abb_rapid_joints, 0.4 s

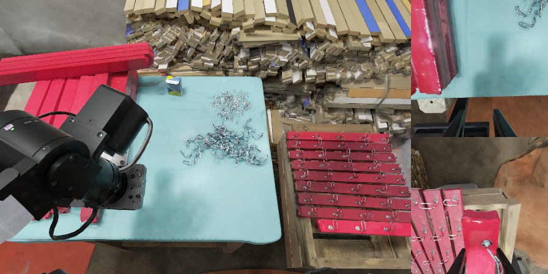R joints -69 155 101 -36 0 24, 163 -654 -158, 1 0 -100, -100 6 -1, 35. L joints -28 66 52 -68 -4 -26, 181 149 135, 16 0 -99, -3 -100 -1, 34. Camera 56 5 569, 48 1 -88, 1 -100 0
T_ROB_R: MoveAbsJ [-69.1,154.9,101.3,-36.2,-0.1,24.1], vmax, fine, tool0;
T_ROB_R: g_MoveTo 34.5;
T_ROB_L: MoveAbsJ [-27.6,65.5,51.8,-68.2,-4.1,-25.9], vmax, fine, tool0;
T_ROB_L: g_MoveTo 34.1;

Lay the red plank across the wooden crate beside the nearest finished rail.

T_ROB_R: MoveAbsJ [-69.1,167.2,107.5,-30.6,0.5,23.5], vmax, fine, tool0;
T_ROB_R: g_MoveTo 0.0;
T_ROB_L: g_MoveTo 34.3;
